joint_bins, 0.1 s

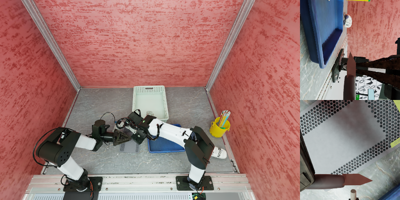R joints 54 101 77 -50 0 0, 227 8 99, 17 23 -96, 81 -58 0, 3. L joints -18 96 22 48 73 -66, 218 65 103, -5 -99 -13, 1 -14 99, 10. Camera -133 -58 888, 64 -1 -77, -1 -100 0

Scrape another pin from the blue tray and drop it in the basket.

128 128 128 131 128 128 0 128 128 128 128 128 128 0
